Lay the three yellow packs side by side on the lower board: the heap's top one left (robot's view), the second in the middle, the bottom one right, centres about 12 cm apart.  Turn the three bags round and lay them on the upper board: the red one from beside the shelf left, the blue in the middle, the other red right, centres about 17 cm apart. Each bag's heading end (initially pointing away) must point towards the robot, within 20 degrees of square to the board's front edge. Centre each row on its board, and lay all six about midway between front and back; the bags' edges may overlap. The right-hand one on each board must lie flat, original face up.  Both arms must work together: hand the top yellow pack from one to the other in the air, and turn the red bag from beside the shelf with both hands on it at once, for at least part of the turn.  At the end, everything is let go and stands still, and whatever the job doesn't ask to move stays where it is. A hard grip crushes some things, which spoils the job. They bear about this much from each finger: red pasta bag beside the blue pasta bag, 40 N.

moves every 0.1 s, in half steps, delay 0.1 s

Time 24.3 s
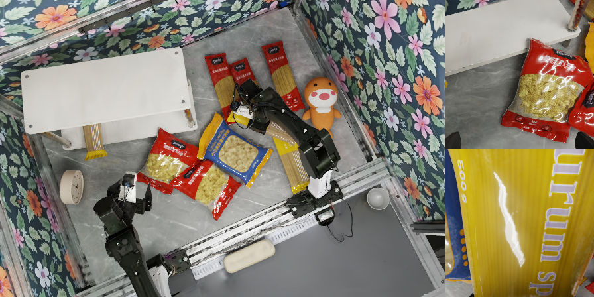C579 R538860340504600494543504590057 L435827283511561578598505482092

R461410446505560503490 L628534447478518492500
R453412446507568503490 L622536448477514494500
R451414448509574504490 L613534452477512496500
R453414448509578506490 L605530455479508498500
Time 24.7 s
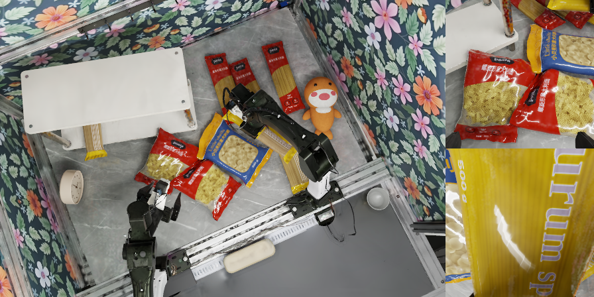C579 R531853333505600493564503577057 L461824277529562573592502462092

R455418447509580506490 L594522462482506501500
R455418447509580506490 L588512469488504502500
R455422446509580506490 L562506482491498504500
R455430446509580506490 L543508490493494505500
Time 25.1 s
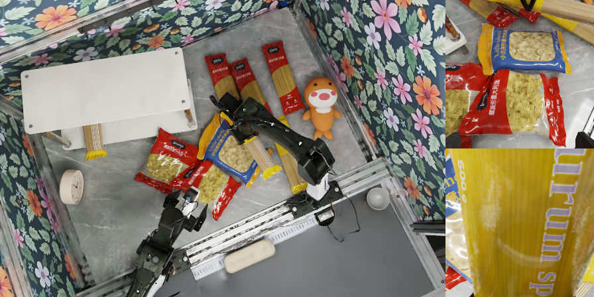C579 R523847326504600494586500551057 L482824270541565564585498448092

R458446443507580507490 L514508499495490505500
R460456440507580507490 L494510503497488505500
R460464440507580507490 L486510503499490504500
R458466439507580507490 L486510501499492504500
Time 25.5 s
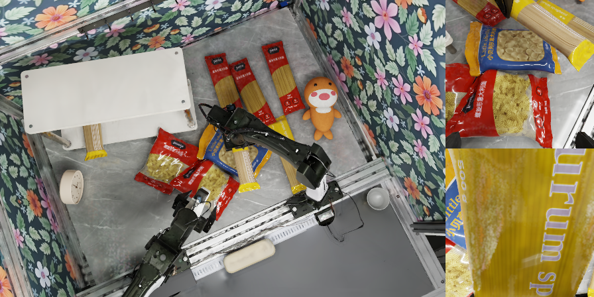C579 R516844317503600495598498518057 L487825270540567563586498449092

R456468441508582509490 L488510500499494504500
R455470444508582509490 L490510500
R453472448510578508490 L490510500
R450474453510576508490 L491510498
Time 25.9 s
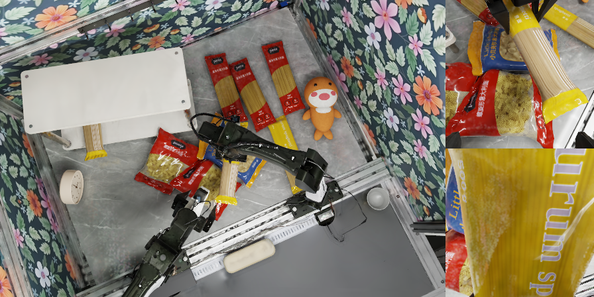C579 R510844307503600496599496483057 L487825270539567563586498450092

R456476464508564509490 L491510498
R462480473508554509490 L491510498
R475478486508538509490 L491510498
R481474496508524509490 L491510498
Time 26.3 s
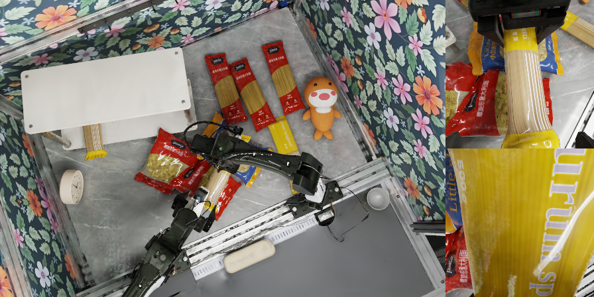C579 R505844300503600497590496457057 L487825270538567564587498450092

R482472501508514511490 L491510498
R484472503508508511490 L491510498
R484474503508504511490 L493510497
R484474503508504511490 L495510497
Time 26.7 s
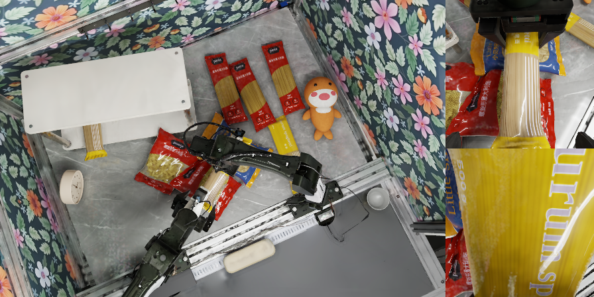C579 R504844300503600497587496450057 L486824270537567564587499451092

R484474503508502511490 L495510497
R484474503508502511490 L495510497
R484474503508502511490 L495510497
R486474503508502511490 L495510497
R486474503508502511490 L495510497
R486474503508502509490 L495510497
R486474503508502509490 L497508496
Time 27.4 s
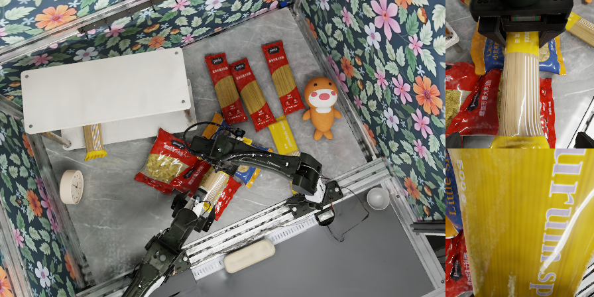C579 R504844300503600497586496450057 L486825270537567564587499451092

R486474503508500509490 L499508496
R486474503508500509490 L500508498
R486472503508500509490 L498506498
R486472503508500509490 L498506498
R486472503508500509490 L498506498
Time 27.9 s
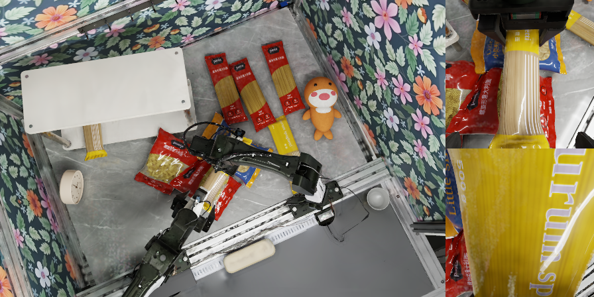C579 R504844300503600497586496450057 L486825270537567564587499451092

R488474502508500509490 L500506498
R488474500508500509490 L500506498
R490478500506500509490 L500506498
R492478500505502507490 L498506500
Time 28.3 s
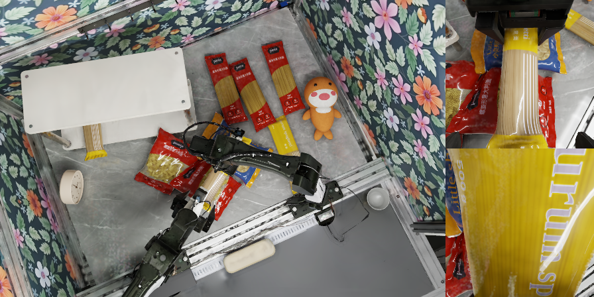C579 R504844300502600498586497450057 L486825270537567564587499451092

R490478500505502507490 L498506500
R492478500505502507490 L498506500
R492478500505500507490 L500506498
R492480500505500507490 L500506498
R492480500505500507490 L502506498
R492480500505500507490 L503516506
R492480500505500507490 L507528513498502498500
R492480500505500507490 L514550530497502496500
R492480502505500507490 L525562546499502494500
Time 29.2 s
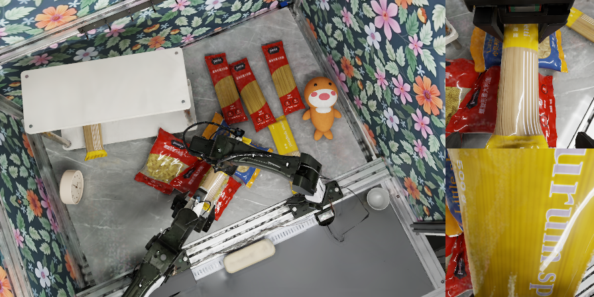C579 R503843300502600498586498450057 L486827270536568564587499452092

R494482501503502506490 L527548544500504492500
R498486502503502506490 L536542548504506491500
R500488502 L538532552508506490500
R500490502 L540526549508506490500
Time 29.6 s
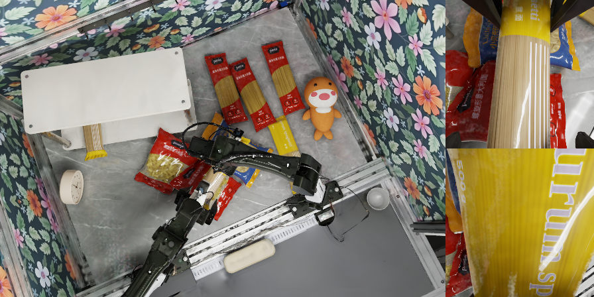C579 R502842300500600499586499449057 L488838276535571561588497453092

R500490502 L535528544507506493500
R500490502 L530520541509506492500
R502490502 L527514534509506492500
R500490502 L519508523507504495500
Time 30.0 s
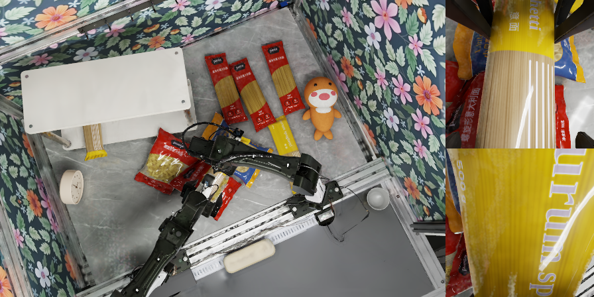C579 R502842300500600499586499449057 L492844282536570561588496452092

R500490502 L515500513507504495500
R500490502 L510498508506504497500
R500490502 L507500505504504497500
R500490502 L507504503502504498460
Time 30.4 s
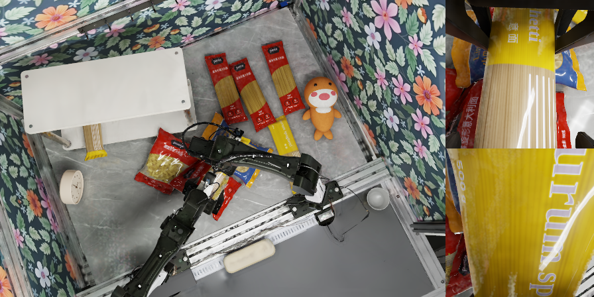C579 R502842300500600499586499449057 L493844284537569562588496452092

R500490500 L507504503502504498460
R502490500 L507504503502504498465
R502492502 L503504504502502498482
R502492500 L503506504502502498484
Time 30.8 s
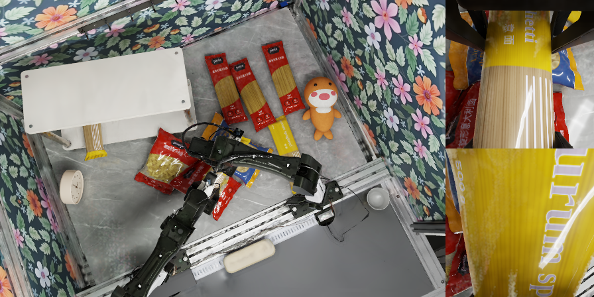C579 R503842300501600500587499450057 L494844283539568562587496450055

R502492500 L503506504500500498485
R502494500 L503496504500500498485
R502494500 L503488504
R502494500 L503472504
R502494500 L503460504
R502494500 L503462504
L503468506
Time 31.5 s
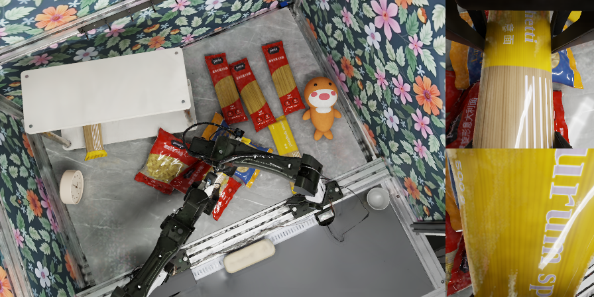C579 R503841300499600499586501449057 L493842283538570561586497450054

R503504504 L505472505503498493490
R501506504 L505474507503498493490
R501506504 L505474507503498493490
R503506504 L505474507502498491490
